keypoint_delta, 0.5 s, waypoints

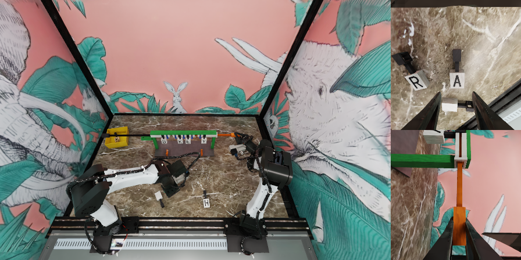R 247 737 563, -63 1 78, 0 -100 1, 18. L -113 845 284, 7 100 6, 55 1 -83, 56. Camera 897, 1 78 63, 100 -1 0

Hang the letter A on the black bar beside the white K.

R500500500500496500500505500 L513539507470500485477500479
